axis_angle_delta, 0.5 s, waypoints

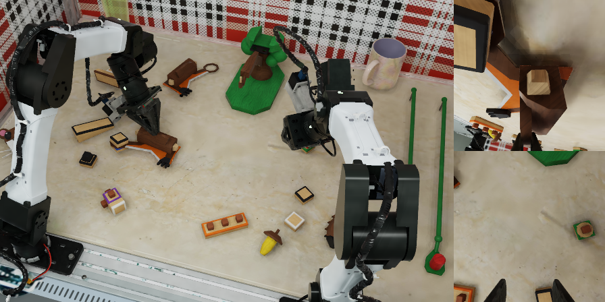R 323 -163 153, 38 44 -82, 62 -78 -13, 40. L 333 161 60, -28 -45 -85, 96 -17 -22, 8. Camera -397 -216 952, 62 17 -77, 27 -96 0

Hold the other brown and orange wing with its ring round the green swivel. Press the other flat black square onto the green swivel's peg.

right position: -5.0 -5.8 -4.9; rotation: -0.78 0.34 0.52 21.8; gripper: 5.3
left position: 1.2 1.0 2.4; rotation: -0.09 -0.78 -0.62 4.6; gripper: 5.0
